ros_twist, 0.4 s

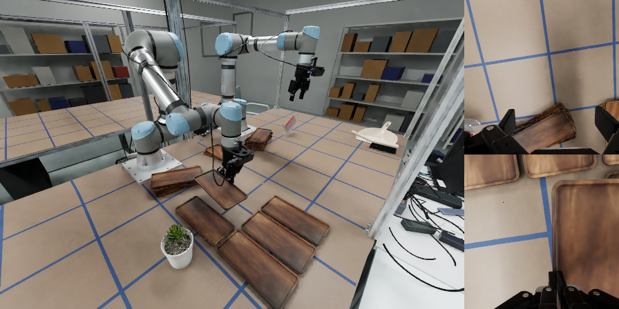R 515 -242 101, 0 0 -100, -13 -99 0, 6. L 505 267 354, -6 -4 -100, -12 -99 5, 87. Camera 958 -691 592, -61 62 -50, 72 70 0

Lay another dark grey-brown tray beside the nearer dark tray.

right_twist: {linear: {x: 0.004, y: 0.006, z: -0.003}, angular: {x: 0.00, y: 0.00, z: 0.04}}
right_gripper: {position: 0.000}
left_twist: {linear: {x: 0.000, y: 0.000, z: 0.000}, angular: {x: 0.00, y: 0.00, z: 0.00}}
left_gripper: {position: 0.088}
